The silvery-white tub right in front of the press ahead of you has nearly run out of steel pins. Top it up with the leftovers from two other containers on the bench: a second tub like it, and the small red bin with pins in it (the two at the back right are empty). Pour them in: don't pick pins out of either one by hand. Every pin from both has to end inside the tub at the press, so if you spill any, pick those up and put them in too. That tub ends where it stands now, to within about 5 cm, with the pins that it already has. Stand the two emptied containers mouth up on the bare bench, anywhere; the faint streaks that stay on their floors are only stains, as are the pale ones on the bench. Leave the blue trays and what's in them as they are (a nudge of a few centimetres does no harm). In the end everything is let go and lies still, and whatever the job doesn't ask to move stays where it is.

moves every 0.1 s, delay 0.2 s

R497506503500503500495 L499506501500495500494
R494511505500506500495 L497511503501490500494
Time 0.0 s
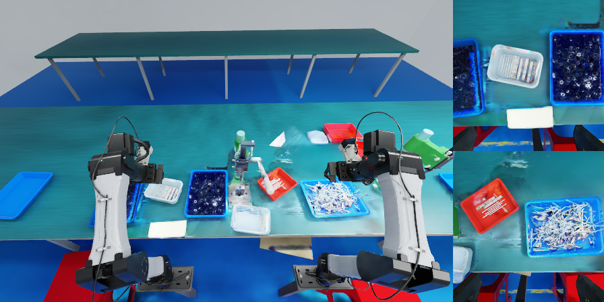C548 R599644346500588548600501498092 L421645348501588547600500499092

R485526511501516500492 L493524506503477501492
R479535514503525499494 L490532507505466503495
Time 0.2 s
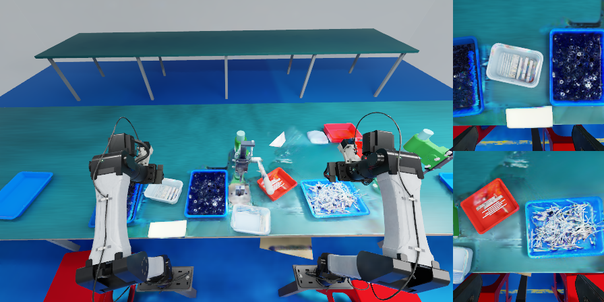C548 R598645346500588548600501498089 L420647349501589546600499501088

R476546514505534499492 L486541504507455503492
R479551514506541499494 L481546504509448503494
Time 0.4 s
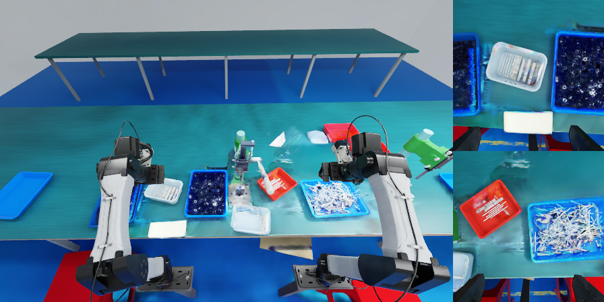C548 R594650350502588548600501494084 L420653351496588547600499510083

R481555514509546499492 L478549502511444504492
R482555516512548498494 L476549501513443505494
